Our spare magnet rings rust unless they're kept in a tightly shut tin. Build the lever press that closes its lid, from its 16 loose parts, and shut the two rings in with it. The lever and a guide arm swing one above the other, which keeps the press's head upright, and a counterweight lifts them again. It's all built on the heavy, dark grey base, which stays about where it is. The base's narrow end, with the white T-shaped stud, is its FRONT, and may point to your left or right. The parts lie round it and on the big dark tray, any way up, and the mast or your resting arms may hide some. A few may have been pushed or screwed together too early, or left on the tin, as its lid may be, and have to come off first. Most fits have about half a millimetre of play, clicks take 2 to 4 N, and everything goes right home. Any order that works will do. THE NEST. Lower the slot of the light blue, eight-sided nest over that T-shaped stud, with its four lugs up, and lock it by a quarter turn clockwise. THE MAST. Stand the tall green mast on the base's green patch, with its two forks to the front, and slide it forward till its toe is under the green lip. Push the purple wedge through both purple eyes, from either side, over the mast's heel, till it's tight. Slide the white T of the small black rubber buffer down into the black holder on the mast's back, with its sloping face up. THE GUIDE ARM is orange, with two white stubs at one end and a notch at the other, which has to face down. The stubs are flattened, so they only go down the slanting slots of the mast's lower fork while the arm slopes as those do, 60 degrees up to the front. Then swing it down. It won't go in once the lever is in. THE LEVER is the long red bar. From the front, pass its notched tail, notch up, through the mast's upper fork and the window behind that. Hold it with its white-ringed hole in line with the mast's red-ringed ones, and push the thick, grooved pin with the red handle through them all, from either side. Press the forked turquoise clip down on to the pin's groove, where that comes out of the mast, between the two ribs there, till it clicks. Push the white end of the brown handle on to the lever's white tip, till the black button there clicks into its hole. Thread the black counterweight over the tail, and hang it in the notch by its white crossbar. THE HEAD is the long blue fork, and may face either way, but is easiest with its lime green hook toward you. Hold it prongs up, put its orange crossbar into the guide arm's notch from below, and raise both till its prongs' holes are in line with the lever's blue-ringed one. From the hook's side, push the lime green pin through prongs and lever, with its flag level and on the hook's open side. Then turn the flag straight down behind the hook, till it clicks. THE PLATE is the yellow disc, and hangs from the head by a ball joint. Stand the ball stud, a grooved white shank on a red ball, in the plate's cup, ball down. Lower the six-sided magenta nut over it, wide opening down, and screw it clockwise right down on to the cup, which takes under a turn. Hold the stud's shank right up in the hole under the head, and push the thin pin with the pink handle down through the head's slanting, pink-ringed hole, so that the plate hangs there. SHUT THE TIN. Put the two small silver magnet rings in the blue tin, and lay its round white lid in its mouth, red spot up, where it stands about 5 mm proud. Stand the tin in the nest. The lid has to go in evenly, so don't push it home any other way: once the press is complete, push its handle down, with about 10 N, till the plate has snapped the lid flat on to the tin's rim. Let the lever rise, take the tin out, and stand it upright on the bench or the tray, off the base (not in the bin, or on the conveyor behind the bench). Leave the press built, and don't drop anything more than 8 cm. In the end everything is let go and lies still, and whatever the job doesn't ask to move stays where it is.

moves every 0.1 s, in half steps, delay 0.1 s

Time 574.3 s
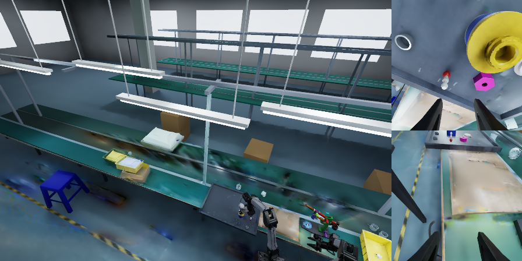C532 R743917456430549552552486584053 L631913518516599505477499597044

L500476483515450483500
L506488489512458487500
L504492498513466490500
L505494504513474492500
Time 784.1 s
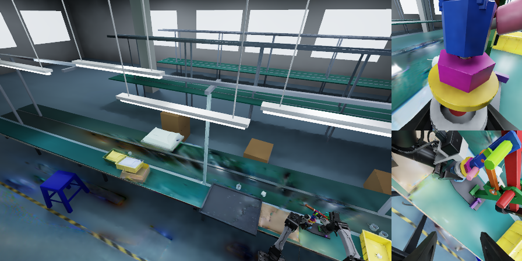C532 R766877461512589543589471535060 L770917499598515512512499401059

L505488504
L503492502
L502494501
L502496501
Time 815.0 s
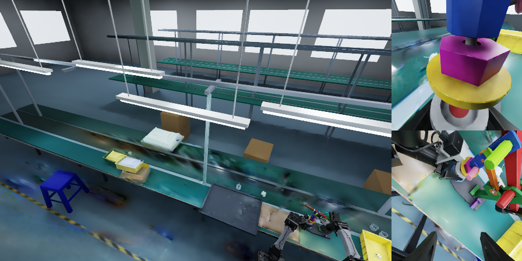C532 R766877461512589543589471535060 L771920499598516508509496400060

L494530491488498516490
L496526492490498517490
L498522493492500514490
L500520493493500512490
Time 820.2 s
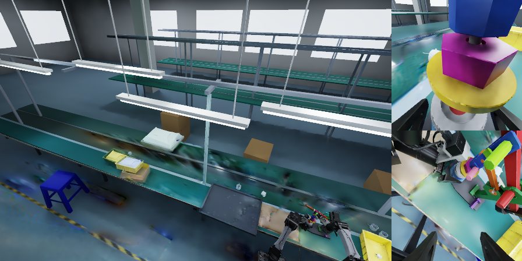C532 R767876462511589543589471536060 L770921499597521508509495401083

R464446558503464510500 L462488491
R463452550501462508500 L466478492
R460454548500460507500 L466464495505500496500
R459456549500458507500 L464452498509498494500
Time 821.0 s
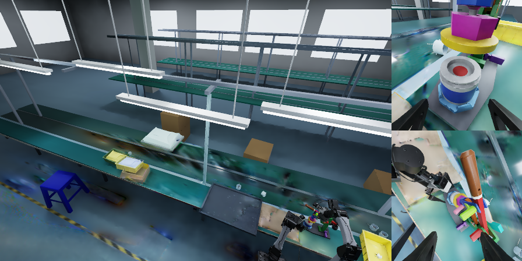C532 R762859483496586551575469558060 L759923497596525509511493401083

R460476545502460507500 L453454463517486500500
R459484542502460504500 L456456455520484500500
R461486546504462505500 L456462445520484503500
R467494528501470506500 L473466465517488500500
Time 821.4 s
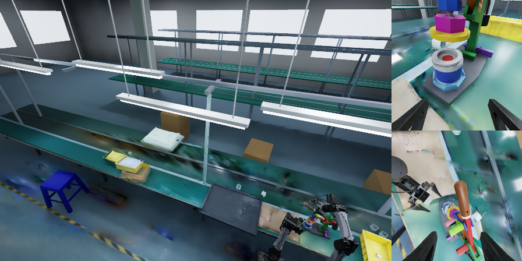C532 R759854492488584553565466568060 L750921490595527514515497401083

R468504526499474504500 L477474473517490500500
R465508527499476504500 L475484484514488501500
R465508534502476504500 L469492477510488503500
R471512526501480506500 L479484482510490500500
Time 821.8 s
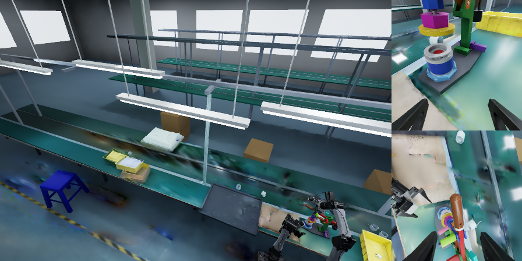C532 R757853498484583553557464574060 L746922484594529517517502401083

R475512521501484506500 L486480489510492497500
R476510519501486506500 L488482493511492496500
R476512522504486505500 L489486492510494497500
R477512525504488505500 L489490492507494498500
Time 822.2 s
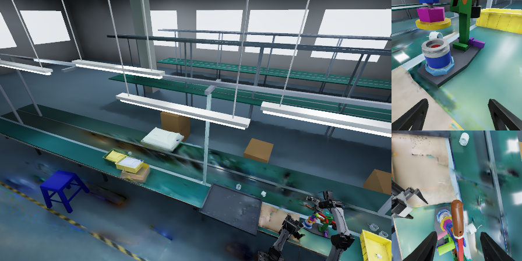C532 R755855500481584552554465576060 L744922482594530519518503402083

R478512523504488505500 L489498492506494499500
R478518523501490506500 L489504492504494501500
R478524523500490507500 L488510489503494502500
R480522520500492507500 L490512490500494503500
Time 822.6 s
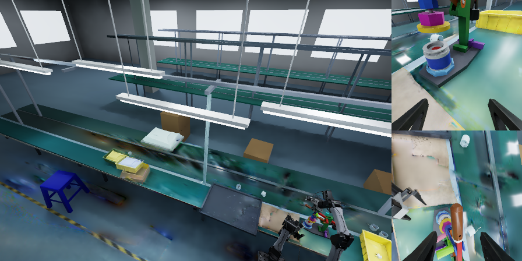C532 R754856501480583552553464577060 L744922482594528520519505402083

R481520519501492506500 L489510492500494503500
R483516517501492506500 L489506494
R484514515501492506500 L491506496
R485512514501492506500 L491506496499496504500
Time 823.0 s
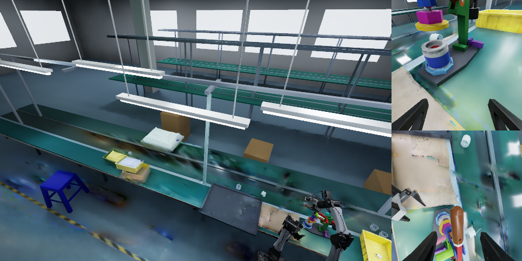C532 R754857502480583552552464578060 L743922481594528520519506402083

R485512514501492506500 L491508496499494504500
R486512512499494504500 L494506495
R490510507 L495502496
R495506504 L500496500
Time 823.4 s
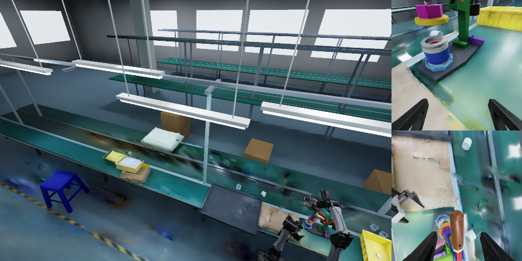C532 R752858503477583551551465579060 L742924480593530521520505402083

L500494503
L502492501
L502492501
L501492498
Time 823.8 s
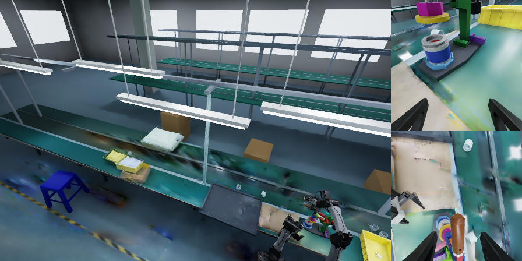C532 R752859504476583551550466579060 L742924481593530522522506403083

L501492498
L501492498
L500494500
hold
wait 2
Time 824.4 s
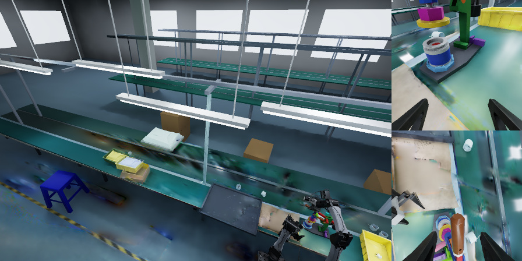C532 R752859504476583551550466579060 L742923481593529522522506403083

hold
R495510504496498502500
R491522508492498504500
R488532513488496503500
R484538515486494505500
R482532514486494505500
R481524509488492506500
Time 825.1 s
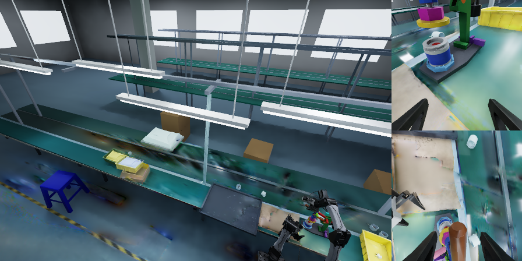C532 R751865507475585546550471582060 L742923481593529522522506403083

R481520506488492506500
R477522501486492505500
R479516495486492505500
R480516493488494503500
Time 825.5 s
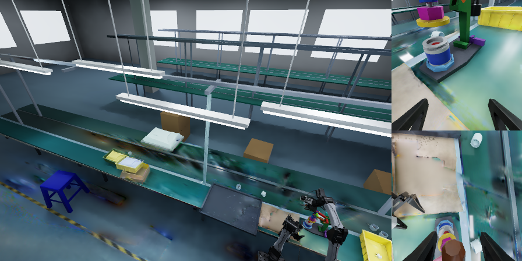C532 R750870510472586542548475584060 L742923481593530522522506403083

R483512493489494504500
R486510492489494504500
R486510492489494504500
R484512491489494504500
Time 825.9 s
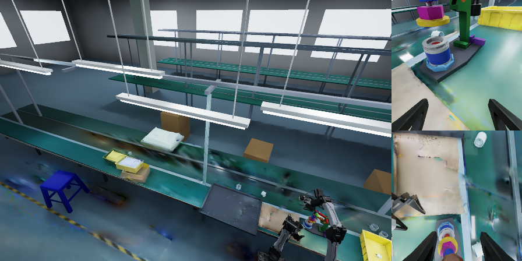C532 R748872511471587539547477585060 L742923481593530522522506403083

R484510488490496503500
R484510488490496503500
R483512490490496503500
R487514490488496503500
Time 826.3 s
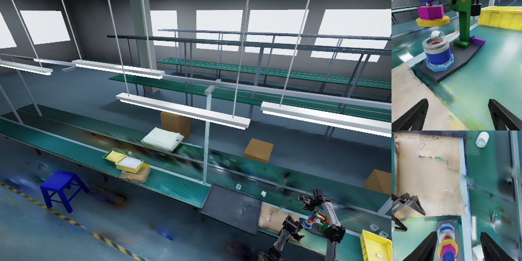C532 R748873512470588538546479586060 L742923481593530522522506403083

R488512489489496504500
R490506487490496503500
R489500484493498502500
R491500486493498502500
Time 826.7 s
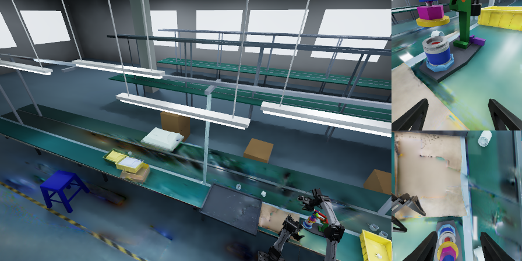C532 R747875513469588536546481587060 L742923481593530522522506403083

R491500486493498502500
R491498486493498502500
R494498491
R496500495
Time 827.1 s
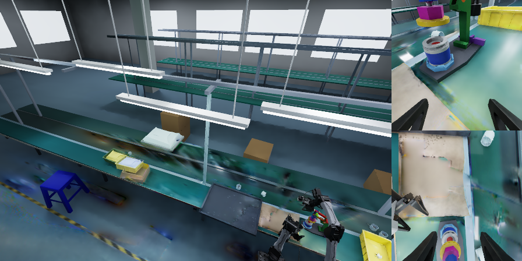C532 R746875511468589534545483587060 L742923481593530522522506403083

R500504497
R500504500
hold
hold
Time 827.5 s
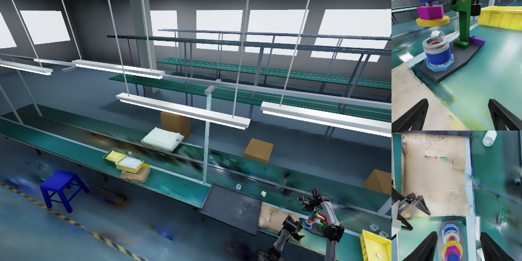C532 R746875511468589533545484588060 L742923481593530522522506403083

hold
hold
R500500503503500500495
R502500501503500500495
R500500500501500498492
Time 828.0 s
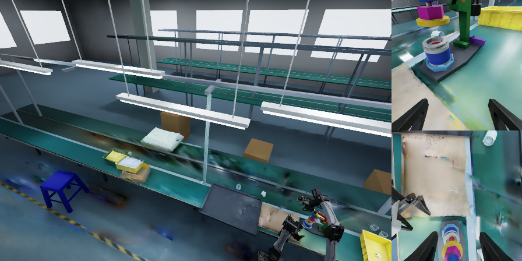C532 R746875511468589533545484588057 L742923481593530522522506403083

R500500497500500500492
R501500498500500500492
R501500498500500500492
R501500498500500500492
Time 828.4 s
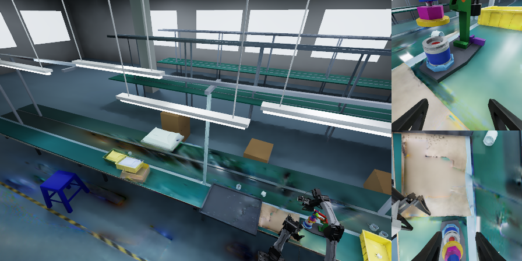C532 R746875510468589532545484588046 L742923481593530522522506403083

R500498500500500500492
R500496500500500500492
R500496500501500498492
R502496501503500500492
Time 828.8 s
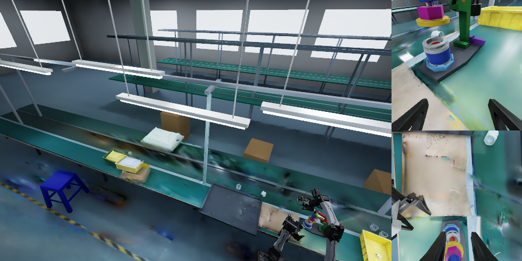C532 R746876510468589532545485588034 L742923481593530522522506403083

R502496501503500500492
R500496500500500500492
R500496500502500501492
R502496501503500500492
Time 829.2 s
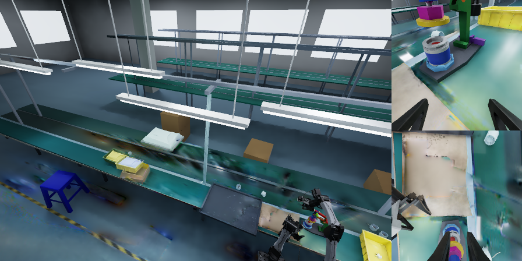C532 R746876510468589532545485588022 L742923481593530522522506403083

R502496501503500500492
R500496500500500500492
R500496500500500500495
R500496500500500500495
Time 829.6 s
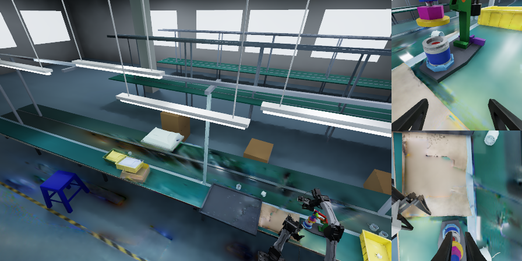C532 R746876510468589532545485588018 L742923481593530522522506403083

R500496500500500500506
R500496500
R500496500
R502496501
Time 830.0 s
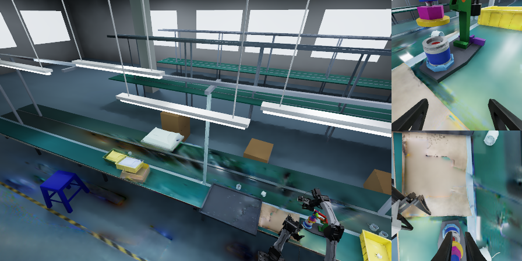C532 R746876510468589532545485588018 L742923481593530522522506403083

R500496503
hold
R500502503
R499504504
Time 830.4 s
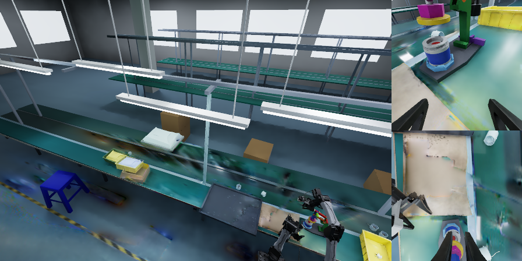C532 R746875510468589532545485588018 L742923481593530522522506403083

R499504504
R500504503
R500504503
R500504503
R500504503
R502512504498502496490
R505522504496502489490
R504534501491502486490
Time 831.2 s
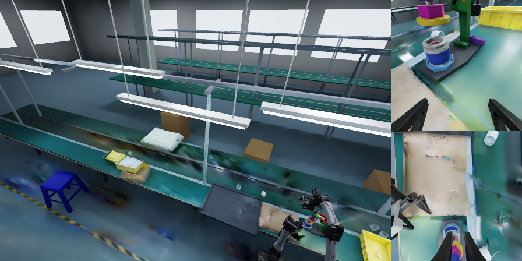C532 R746875510468589532545485588018 L742923481593530522522506403083

R506546499487502480490
R507558498482502477490
R506568495479502472490
R506576495475502469490
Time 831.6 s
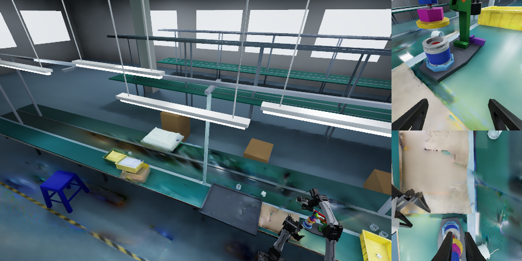C532 R745879510474592528543485589018 L742923481593530522522506403083

R509576492475504469490
R510574490475504469490
R511572488475504469490
R512568487477502471490
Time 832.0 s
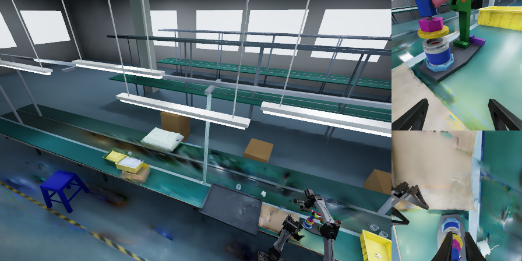C532 R745887511486597521540486590018 L742923481593530522522506403083

R511564486477502473490
R511556486481502479490
R511552486481502481490
R509552484480502483490
